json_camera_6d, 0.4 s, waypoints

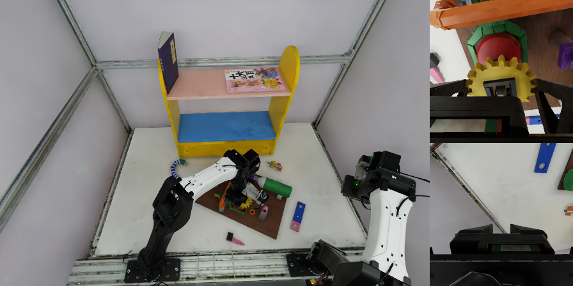R 486 175 704, 23 31 92, -89 -32 33, 26. L 113 229 813, 23 72 65, 57 -64 51, 76. Camera 877, -2 -65 -76
{"right": {"position": [0.486, 0.175, 0.704], "rotation": [-0.396, 0.896, -0.200, -0.888, -0.318, 0.332], "gripper": 0.026}, "left": {"position": [0.113, 0.229, 0.813], "rotation": [-0.790, -0.253, 0.559, 0.569, -0.642, 0.514], "gripper": 0.076}}

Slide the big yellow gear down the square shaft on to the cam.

{"right": {"position": [0.486, 0.175, 0.704], "rotation": [-0.396, 0.896, -0.200, -0.888, -0.318, 0.332], "gripper": 0.027}, "left": {"position": [0.115, 0.240, 0.821], "rotation": [-0.792, -0.241, 0.562, 0.570, -0.622, 0.537], "gripper": 0.064}}
